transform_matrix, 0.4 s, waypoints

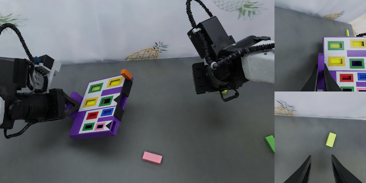R 351 -184 86, 49 -8 -87, 2 -99 11, 48. L 319 154 58, 39 -65 -66, -29 -76 58, 12. Camera -183 35 808, 58 -4 -81, -7 -100 0
right matrix: 0.870 0.019 0.493 0.351 0.069 -0.994 -0.084 -0.184 0.488 0.107 -0.866 0.086; gripper: 0.048
left matrix: 0.874 -0.288 0.391 0.319 0.038 -0.762 -0.647 0.154 0.484 0.580 -0.655 0.058; gripper: 0.012

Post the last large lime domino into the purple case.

right matrix: 0.724 -0.304 0.619 0.378 -0.228 -0.953 -0.201 -0.221 0.651 0.005 -0.759 0.079; gripper: 0.049
left gripper: 0.000
